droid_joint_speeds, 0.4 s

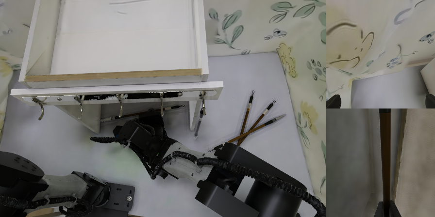R joints 66 111 50 13 37 -56, 263 118 28, 77 25 -59, 56 18 81, 7. L joints 65 91 96 -61 49 49, 269 508 315, 84 2 -55, 1 -100 -3, 94. Camera 53 -1 721, 31 11 -94, 15 -99 -7

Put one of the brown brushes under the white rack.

[-0.03, 0.15, 0.20, -0.03, 0.06, 0.04, 0.98, 0.00, 0.00, 0.00, 0.00, 0.00, 0.00, 0.00]
